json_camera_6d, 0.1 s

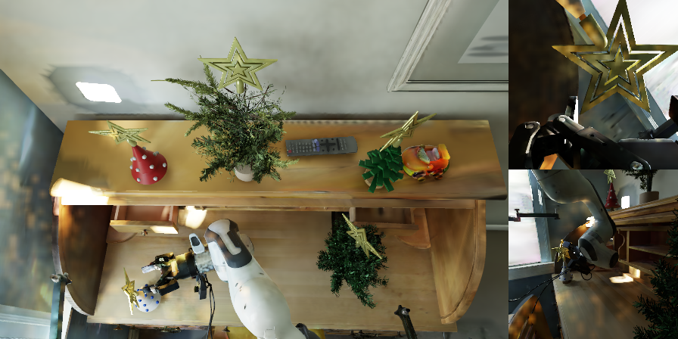R -338 336 1165, -95 29 -13, 26 45 -86, 83. Camera 1413, -4 -42 -91
{"arm": {"position": [-0.338, 0.336, 1.165], "rotation": [0.191, 0.845, 0.500, 0.261, 0.448, -0.855], "gripper": 0.083}}

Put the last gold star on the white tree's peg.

{"arm": {"position": [-0.320, 0.334, 1.164], "rotation": [0.202, 0.848, 0.491, 0.265, 0.435, -0.861], "gripper": 0.083}}
